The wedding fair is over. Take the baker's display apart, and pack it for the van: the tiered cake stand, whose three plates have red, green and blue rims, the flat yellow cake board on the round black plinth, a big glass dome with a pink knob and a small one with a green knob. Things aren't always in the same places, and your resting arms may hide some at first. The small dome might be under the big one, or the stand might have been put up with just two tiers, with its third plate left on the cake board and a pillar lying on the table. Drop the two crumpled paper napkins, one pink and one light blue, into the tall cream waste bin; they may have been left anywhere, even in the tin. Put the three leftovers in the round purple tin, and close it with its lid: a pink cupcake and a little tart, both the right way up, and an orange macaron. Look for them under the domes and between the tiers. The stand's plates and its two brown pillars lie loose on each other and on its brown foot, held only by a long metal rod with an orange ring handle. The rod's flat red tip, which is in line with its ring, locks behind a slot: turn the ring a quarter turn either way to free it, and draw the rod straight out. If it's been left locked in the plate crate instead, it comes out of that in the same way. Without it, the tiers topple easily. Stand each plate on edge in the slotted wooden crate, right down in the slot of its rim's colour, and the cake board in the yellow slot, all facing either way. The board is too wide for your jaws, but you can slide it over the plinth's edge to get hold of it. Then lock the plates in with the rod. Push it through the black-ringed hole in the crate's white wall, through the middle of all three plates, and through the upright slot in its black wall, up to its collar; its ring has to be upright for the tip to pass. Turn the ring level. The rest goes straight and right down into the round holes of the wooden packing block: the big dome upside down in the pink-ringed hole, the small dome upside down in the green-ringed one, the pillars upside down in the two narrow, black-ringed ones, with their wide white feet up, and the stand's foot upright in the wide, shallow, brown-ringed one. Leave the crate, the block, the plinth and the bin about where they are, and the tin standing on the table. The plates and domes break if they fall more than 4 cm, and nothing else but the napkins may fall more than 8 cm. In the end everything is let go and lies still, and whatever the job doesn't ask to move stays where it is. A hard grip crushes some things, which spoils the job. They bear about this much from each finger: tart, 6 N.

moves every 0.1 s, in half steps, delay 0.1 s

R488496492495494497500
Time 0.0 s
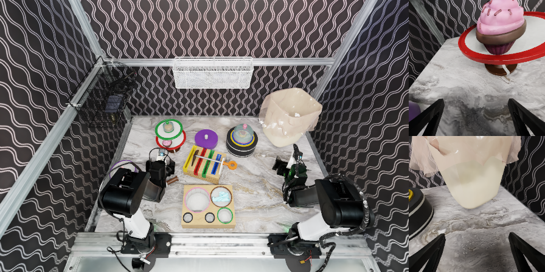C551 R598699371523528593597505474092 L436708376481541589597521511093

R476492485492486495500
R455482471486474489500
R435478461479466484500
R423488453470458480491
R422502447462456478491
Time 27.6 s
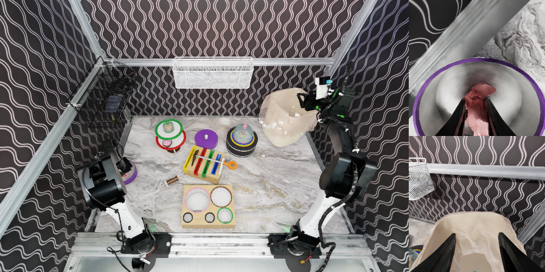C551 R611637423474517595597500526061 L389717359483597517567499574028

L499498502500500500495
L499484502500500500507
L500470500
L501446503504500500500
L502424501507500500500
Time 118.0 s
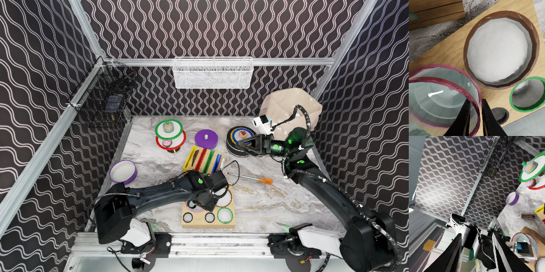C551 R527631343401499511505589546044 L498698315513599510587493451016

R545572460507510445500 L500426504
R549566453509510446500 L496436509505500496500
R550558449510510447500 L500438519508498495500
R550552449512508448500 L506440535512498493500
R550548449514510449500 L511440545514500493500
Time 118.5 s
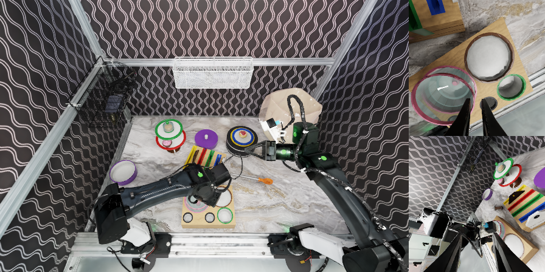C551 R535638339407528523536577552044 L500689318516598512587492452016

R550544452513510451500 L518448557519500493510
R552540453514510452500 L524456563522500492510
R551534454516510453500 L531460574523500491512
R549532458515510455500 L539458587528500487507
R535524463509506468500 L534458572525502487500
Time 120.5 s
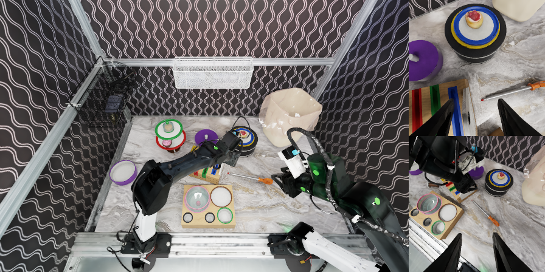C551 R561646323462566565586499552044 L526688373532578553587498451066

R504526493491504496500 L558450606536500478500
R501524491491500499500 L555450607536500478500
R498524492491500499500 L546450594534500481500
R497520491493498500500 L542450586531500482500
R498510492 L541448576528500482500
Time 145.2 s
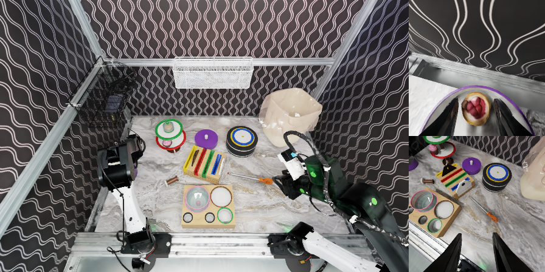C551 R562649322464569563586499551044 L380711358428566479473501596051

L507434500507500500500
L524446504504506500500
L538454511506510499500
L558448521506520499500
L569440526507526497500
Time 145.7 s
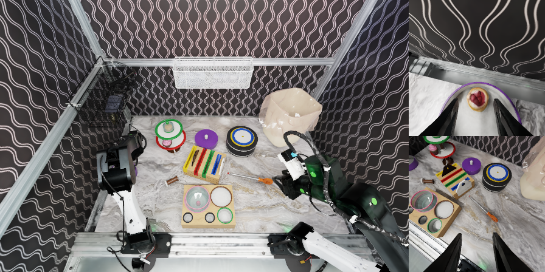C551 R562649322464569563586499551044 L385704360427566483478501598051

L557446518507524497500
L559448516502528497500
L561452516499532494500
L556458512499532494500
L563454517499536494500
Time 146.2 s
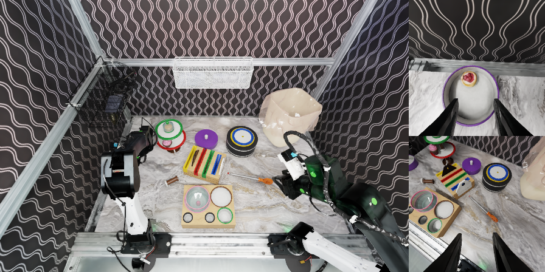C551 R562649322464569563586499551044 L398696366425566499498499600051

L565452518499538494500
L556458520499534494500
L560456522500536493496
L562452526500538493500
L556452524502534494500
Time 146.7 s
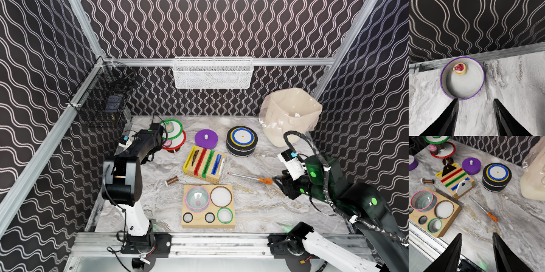C551 R562649322464569563586499551044 L410690370428568514520502598048

L561444530504536493500
L563438536504538493500
L558438532507536493500
L563434536507538493500
L564432537507538493500
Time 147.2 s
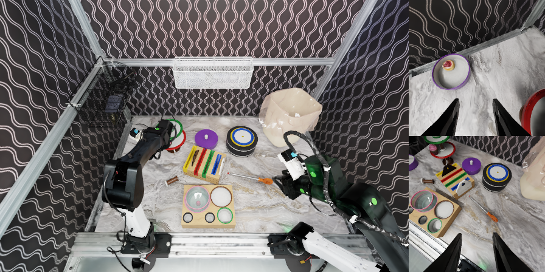C551 R562649322464569563586499551044 L421684374434569528541504591048

L563434538507536493500
L578426545507542493495
L587418549505546492495
L602408559505548492500
L608408565503548492500
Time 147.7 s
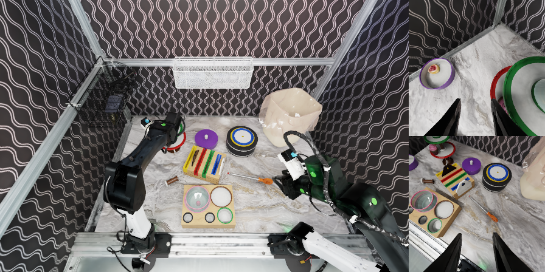C551 R562649322464569563586499551044 L437671383445570546563499577043

L596430562499536494500
L582448553495526497500
L559462541494516498500
L543466533496508500500
L522474521
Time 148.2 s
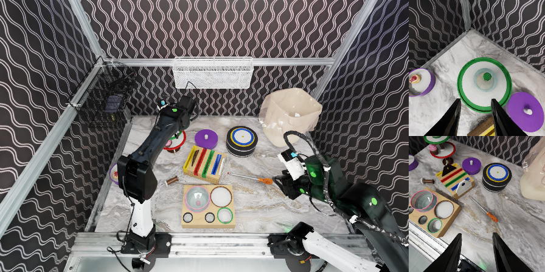C551 R562649322464569563586499551044 L453660395454571554575499566043

L506482516
L500486512
L500486512
L501486510503502495500
L500488507503502495500
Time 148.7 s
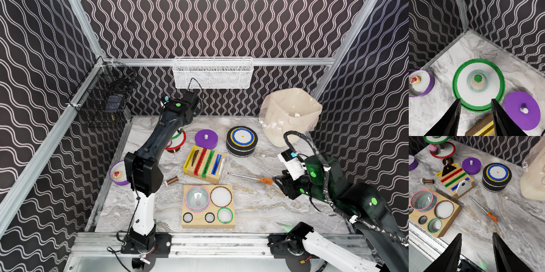C551 R562649322464569563586499551044 L454659397453572552575501566043

L500488507505502496500
L502486508505502496500
L502486508506502494500
L502486508506502494500
L500488507505502496500
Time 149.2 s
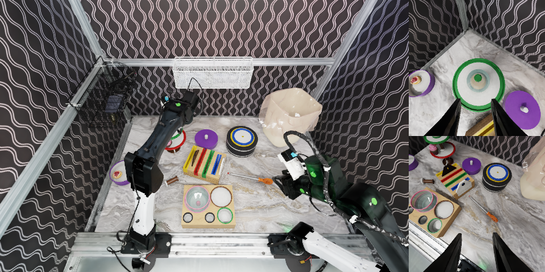C551 R562649322464569563586499551044 L455659396454572552576501565043

L500488507505502496500
L498488506507500497500
L500490504
L499492502
L498492499
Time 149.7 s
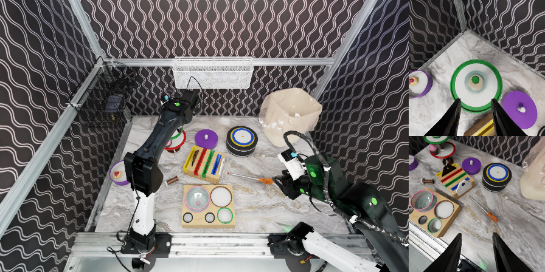C551 R562649322464569563586499551044 L455659398455572554576499565043

L498494496
L498494496
L498494496
L498496496
L498496496
L498498496
hold
L498504499
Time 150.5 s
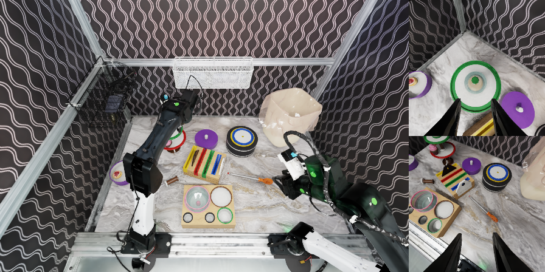C551 R562649322464569563586499551044 L455657398456571555576497565043

L498506499
L500506500
L500506500
hold
hold
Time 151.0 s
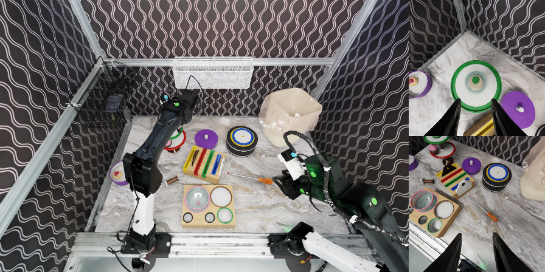C551 R562649322464569563586499551044 L455658398456571554576498565043

L496508507
L491516511
L481528521
L477534528
L483524527
L492520528
L497520527
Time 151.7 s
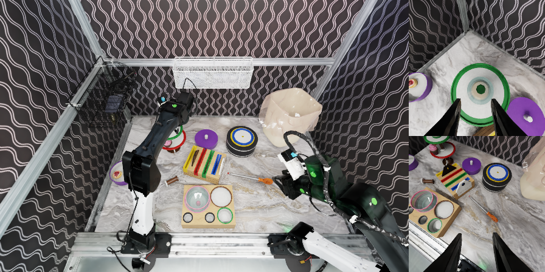C551 R562649322464569563586499551044 L449663401453571553574499567043

L498526525
L496526524
L498524522
L499524521
L500528519497504498500
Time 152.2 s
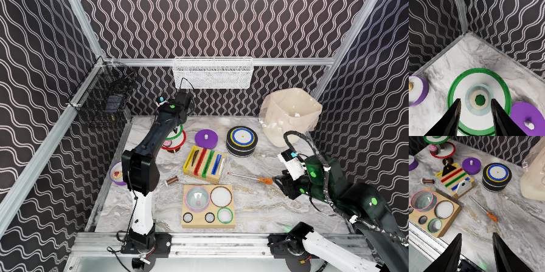C551 R562649322464569563586499551044 L447665404454570554575497566043

L500530519496504500500
L502530518496504500500
L505530515494504498500
L507530512494504498500
L507530512493504500500
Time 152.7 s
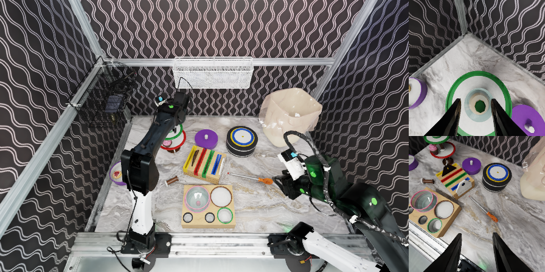C551 R562649322464569563586499551044 L446665405454570555575497566043

L507530512493504500500
L507530512493504500500
L506526509494504498500
L504514505
hold
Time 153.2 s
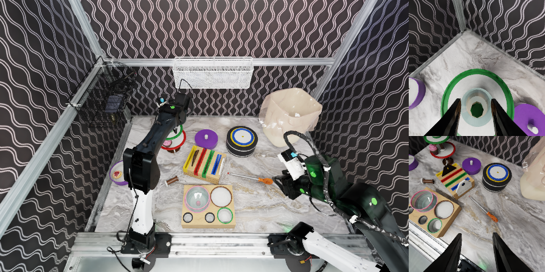C551 R562649322464569563586499551044 L447669406455572554576499565043

hold
L500498500500500500475
L500498500500500500475
L500500500500500500487
L500504496
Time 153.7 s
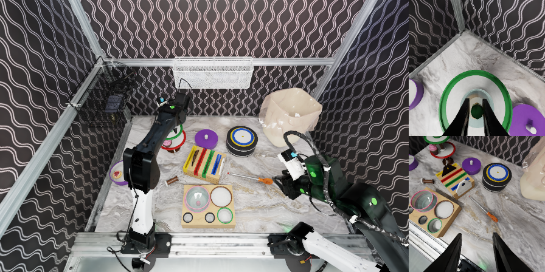C551 R562649322464569563586499551044 L447668406456571555576498565019

L500504496
L500504496
L500504496497500501481
L500504496497500501481
L500504496497500501485
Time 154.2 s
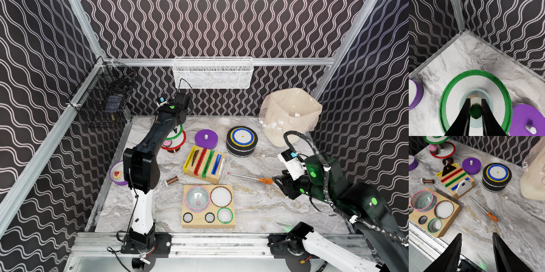C551 R562649322464569563586499551044 L447668406456571555576498565016

L500504496497500501485
L500504496497500501485
L500498500
L501492503
L501486506
L501480510
L502470508
L500462507
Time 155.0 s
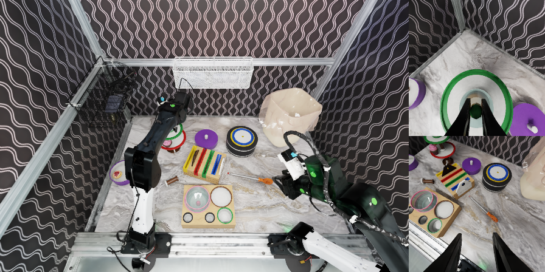C551 R562649322464569563586499551044 L448668406456573552576500565016

L498450503507498500490
L497442501507498500490
L496452502507498500490
L498466503507498500490
L498482503
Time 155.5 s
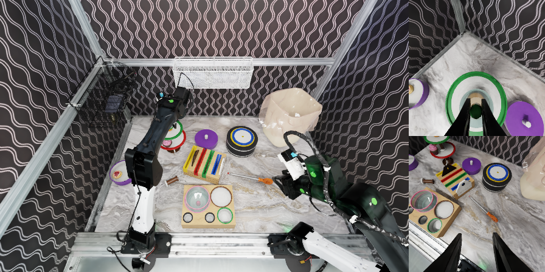C551 R562649322464569563586499551044 L448662406456573552576500565016

L497484505
L497484508507498500490
L499484509507498500490
L499484509507498500490
L499484509507498500490
L497488505
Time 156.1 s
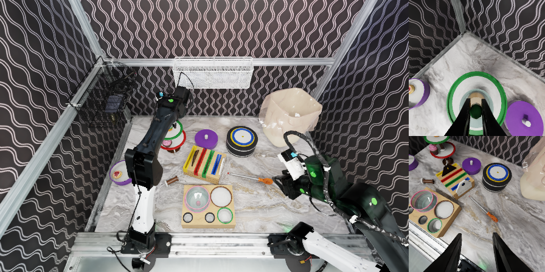C551 R562649322464569563586499551044 L448661406456573553576499565016

L498494503
L498496503
L498496503
L498496503
L498496503
L498496503
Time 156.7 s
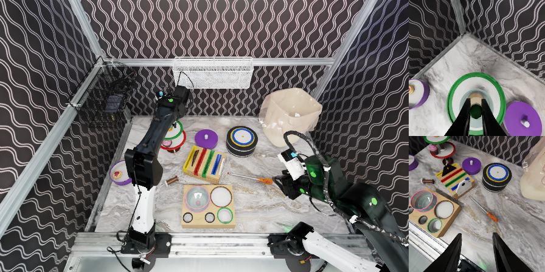C551 R562649322464569563586499551044 L448660406456572553576499565016

hold
hold
hold
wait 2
R493494507503494509505 L500486500
R483490515510486518505 L500474500
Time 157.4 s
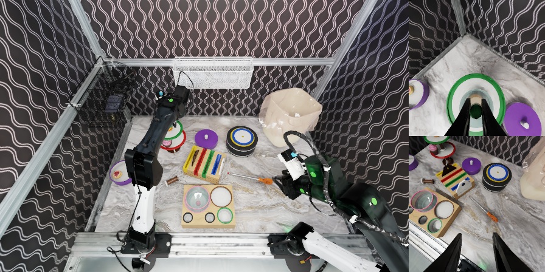C551 R561649322463569562586500551045 L448660407456571554576498565016

R473484523516478527512 L503470495499502497490
R459480526521468530510 L504478486496502495490
R448474529523460534513 L515492476495504485490
R441468529527456536509 L531498475497506475490
R438466526528456537512 L551502466497510460490
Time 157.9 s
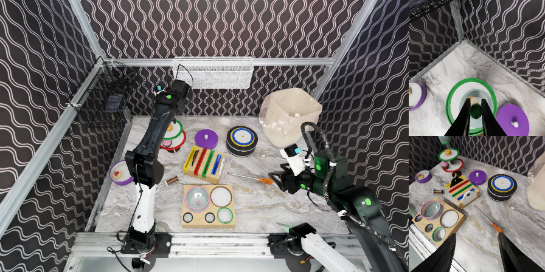C551 R559647328447555564580510559065 L449654408459570558576491565016

R436462525530456538508 L563492457502512449490
R436462530529456540512 L575476451507514441490
R437460531529458540509 L582462450512516437490
R435460534529460540513 L587460454512516434490
R435456534530462543509 L593468455509518434490
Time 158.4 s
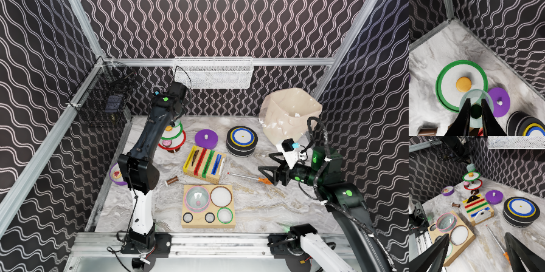C551 R549645336423532555562517577084 L457654401482579559572470563016

R428452537530464543507 L599474454506520435490
R423450538530466543500 L602476452505522434490
R417452532525472535500 L603470447503524433490
R422454528524478530500 L602464445503524433490
R423456527519488522500 L602460442502524435490
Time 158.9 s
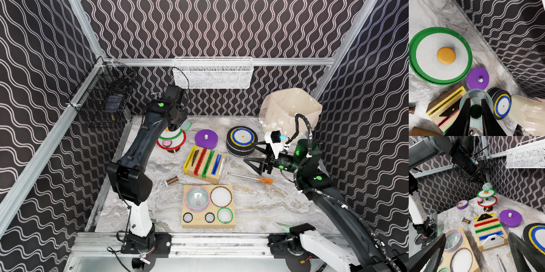C551 R534643345409510541542519589090 L470653394512580559561447559016

R423468531514496516500 L602458437500526433490
R448478526508502510500 L582462450502522449490
R477472521507506507500 L579462448499524450490
R500464514509508508500 L582460443499526447490
R503464509507506507500 L589460429495530442490
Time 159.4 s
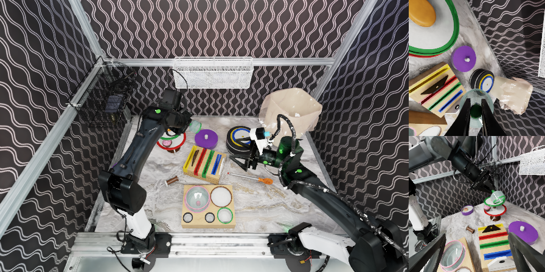C551 R524643348407504537537518591090 L481650387537574556548433557016

R503472507506506506500 L594456420492532438490
R503478507504506505500 L595448416491534437490
R502480504503504502500 L594448413491536437490
R502486501 L573454431494530451490
R500492500 L566454431493530455490
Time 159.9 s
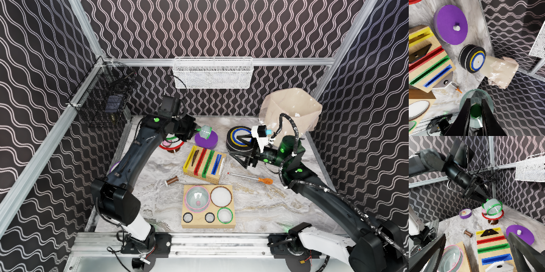C551 R524640350408502539539517591090 L492647375563564545533426559016

R499500497 L561454435494530458490
R499504497 L557458430493530460490
R499504497 L549462439496526466490
R499504497 L542460442496526469490
R499504497 L539462444497526472490
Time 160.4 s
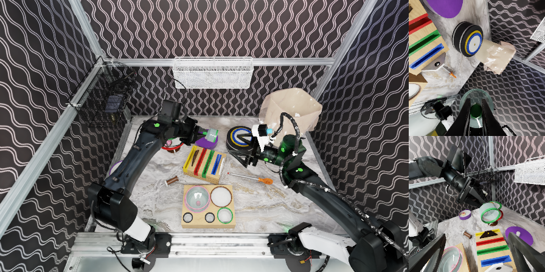C551 R524639350408501539539517591090 L498645370575555536526425561016

R499504497 L537466443496524473490
R499504497 L534468443496524476490
R499504497 L533468445496524476490
R498504499 L532466447498524477490
L530468446498522477490
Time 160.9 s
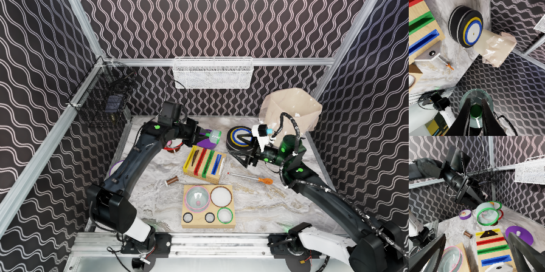C551 R524639350408502539539517590090 L501643366581550531523425563016

L529470447499522480490
L524470451499520483490
L520472458501518484490
L518472461503518485490
L518474461501516487490
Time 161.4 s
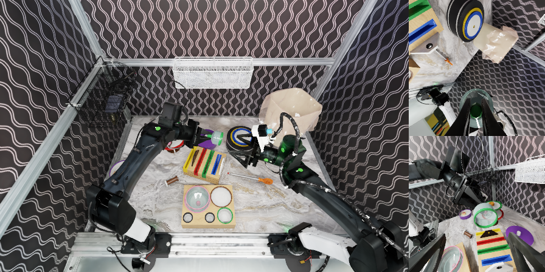C551 R524639350408502539539517590090 L503643364583548528522426564016

L515474462503516488490
L514478466502514489490
L511484476501512491490
L508494488500508496490
L503502495
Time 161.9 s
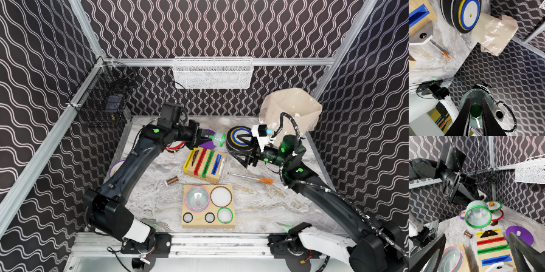C551 R524639349408502539539517591090 L504639360587543523521424561016

L501504498
L500504500
L501504503
L499504502
L499504502
L499504502
L499504502
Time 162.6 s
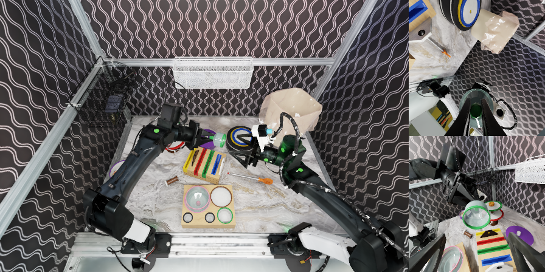C551 R524639349408502539539517591090 L505639359588543522522424561016

L499504502
L499504502
R488500504
R473498509
R464498515
R467488522
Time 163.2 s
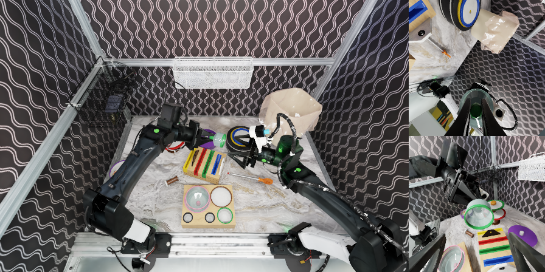C551 R520642349407504537537519591090 L505639359588543522522423561016

R475480524505506503500
R481474521508506505500
R485474519508506505500
R486474517508506505500
R485472516508504505500
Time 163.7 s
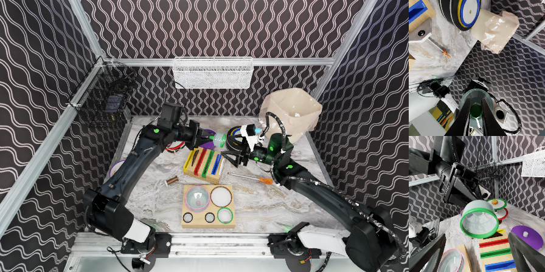C551 R515643351407505537537519591090 L505639359588543522522423561016

R485472516508504505500
R487474516508504505500
R494474513508504505500
R498474511508504505500
R501472510508504505500
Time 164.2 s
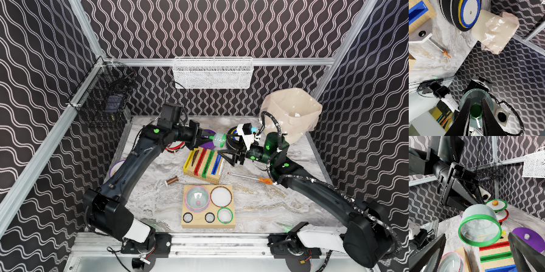C551 R513643352407505537537519591090 L505639359587543522522424561016

R501472510507504504500
R501474510507504504500
R500478507507504504500
R501490506
hold
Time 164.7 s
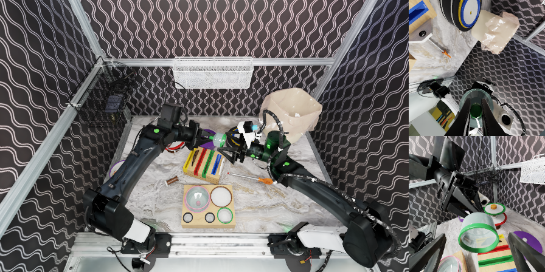C551 R513639354408502539539517591090 L505639359587543522522424561016

hold
hold
R500502500500500500466
R498502499498500499466
R500502500498500499482
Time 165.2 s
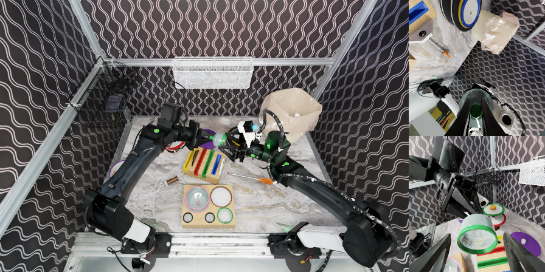C551 R513639354408502539539516591057 L505639359587543522522424561016

hold
hold
hold
R501502498498498499460
R501502498498498499460
R499502497498498499460
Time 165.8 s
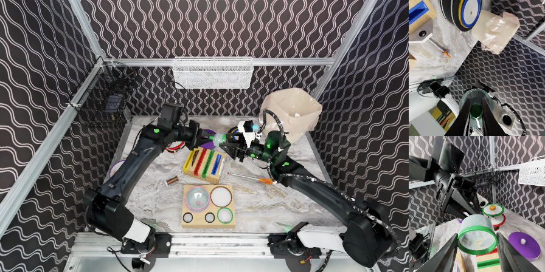C551 R513639354408502540540516590054 L505639359587543522522424561016

R499502497498498499460
R501502498498498499460
hold
hold
hold
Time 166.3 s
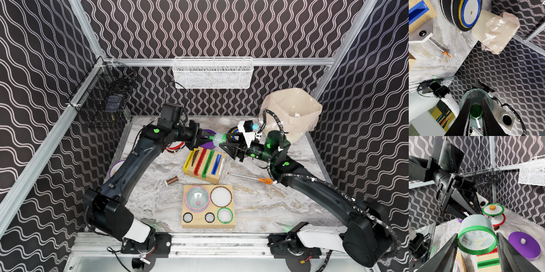C551 R513639354408502540539517590054 L505639359587543522522424561016

hold
hold
R498502496
R498502496
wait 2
L502500501501500498524
L502500501501500498524
L500498500501500498520
R501496506 L502496501
R503496507503506502490 L502496501
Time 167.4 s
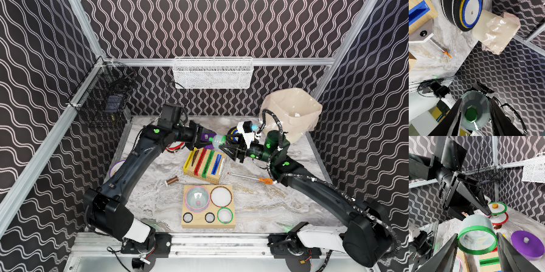C551 R513640353407503537537518591054 L505640359587543522522424561039

R503494507503506502490 L500496500
R503496507503506502490 L491492496
R503496507503504502490 L480488494
R502496504 L464480489
R501496503 L451472483
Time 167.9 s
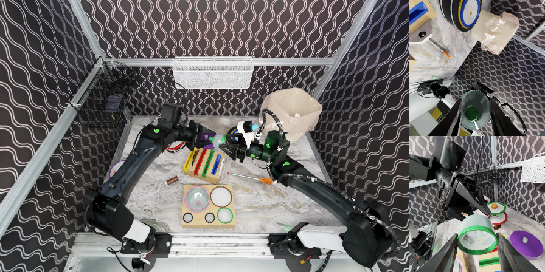C551 R513639353408503538538517591054 L504640360587543523522424561039

R511500498500502500490 L442462475
R521504490497502498490 L442450468
R526510479490500493490 L460450467502506497500
R531518467483498489490 L477460469502506497500
R523532460473498483490 L491474473499506497500
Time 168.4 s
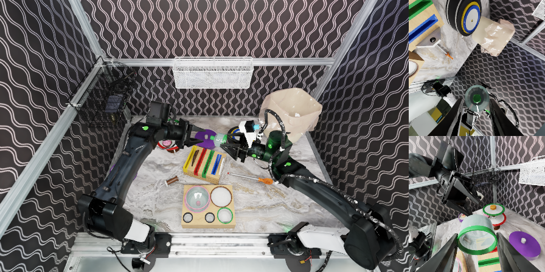C551 R515638352408503540539517590054 L495636359587544524522424561039

R515548455463496476490 L495480478
R502560449457496467490 L494478480
R495558445456496462490 L495476482
R491552437458494458490 L495476485
R495554435457496456490 L497480491
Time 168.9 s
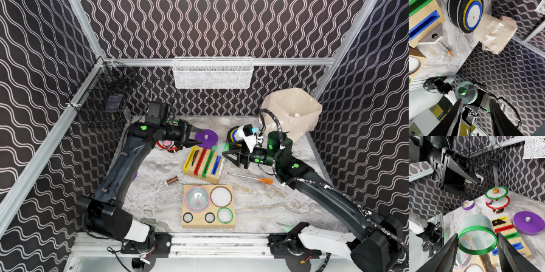C551 R515644344410526536542530586054 L495635357587543522522424561039

R497562434459496452490 L496492495
R499570435460496448490
R502578435460496443490 L499504502
R507578433462496440490 L501504503
R512572429467494441490 L501504503
